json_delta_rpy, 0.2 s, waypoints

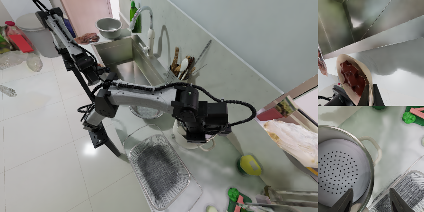R 378 -651 459, 36 -30 -88, -65 -76 0, 55. L 133 65 281, 31 53 -79, -28 -74 -61, 6. Camera 101 -679 953, 35 39 -85, 85 -52 11

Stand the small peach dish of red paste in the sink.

{"left": {"position": {"x": -0.7, "y": 0.0, "z": 0.1}, "rotation": {"roll": -0.1, "pitch": 0.0, "yaw": 0.5}, "grip": 0.00}}
